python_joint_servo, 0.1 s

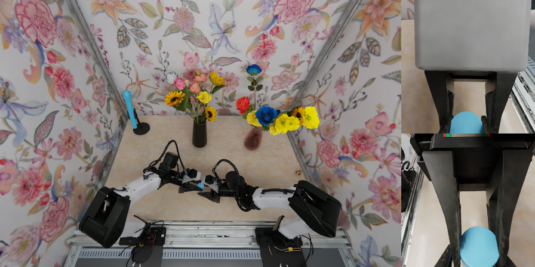R joints 52 87 26 37 -25 -10, 180 45 102, 17 92 -36, 98 -19 0, 43. L joints -26 79 37 -14 64 52, 184 50 129, -16 -92 -37, -99 17 1, 28. Camera -117 55 881, 63 -1 -77, 0 -100 1
right.servo_j([0.912, 1.517, 0.460, 0.648, -0.439, -0.179])
right.gripper.move(0.043)
left.servo_j([-0.446, 1.376, 0.645, -0.239, 1.118, 0.911])
left.gripper.move(0.028)

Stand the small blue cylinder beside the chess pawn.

right.servo_j([0.906, 1.518, 0.463, 0.636, -0.450, -0.190])
right.gripper.move(0.042)
left.servo_j([-0.446, 1.376, 0.645, -0.241, 1.118, 0.911])
left.gripper.move(0.022)
